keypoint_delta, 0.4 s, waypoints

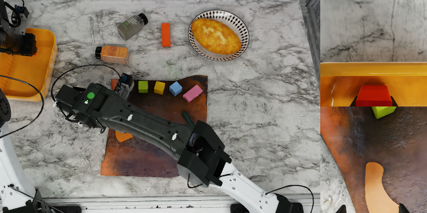R -103 790 275, 16 93 33, 92 -2 -39, 53. L -423 840 525, 3 93 35, 100 0 -9, 29. Camera 863, 1 93 36, 100 -2 0

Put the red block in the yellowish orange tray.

R496502505476492511485506511 L500495499514500500491501502
